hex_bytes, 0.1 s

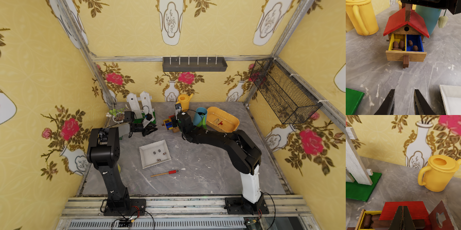R 14 648 547, -31 32 89, 94 0 33, 0. L -126 722 494, 84 44 31, 36 -3 -93, 25. Camera 802, -1 77 64, 100 1 0

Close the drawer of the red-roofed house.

800800800800800800FFF80C7F781E800800800BB5
